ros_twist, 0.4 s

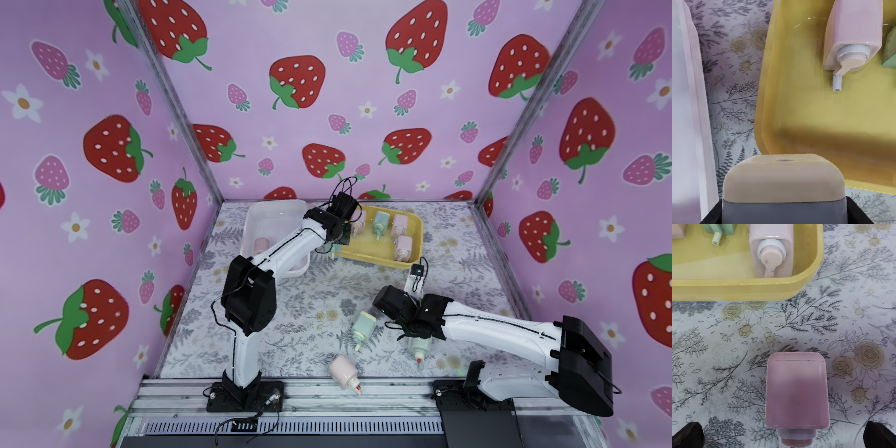R 237 -151 132, 71 -17 -68, -26 -97 -2, 89. L 437 65 171, 55 -2 -84, -11 -99 -5, 55. Camera -115 57 889, 64 0 -77, 0 -100 -1

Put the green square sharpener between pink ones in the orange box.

right_twist: {linear: {x: 0.020, y: -0.003, z: -0.024}, angular: {x: 0.01, y: 0.00, z: 0.01}}
right_gripper: {position: 0.090}
left_twist: {linear: {x: 0.101, y: -0.033, z: 0.011}, angular: {x: 0.00, y: 0.01, z: -0.12}}
left_gripper: {position: 0.044}
